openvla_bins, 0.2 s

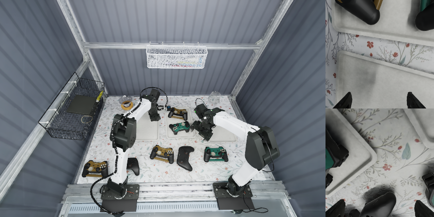R 229 169 859, -10 57 81, 77 57 -30, 85. L -45 51 956, 17 39 90, 19 89 -42, 68. Camera 867, 0 -64 -77

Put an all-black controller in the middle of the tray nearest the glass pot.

116 140 119 128 118 117 238 149 134 124 123 132 124 189
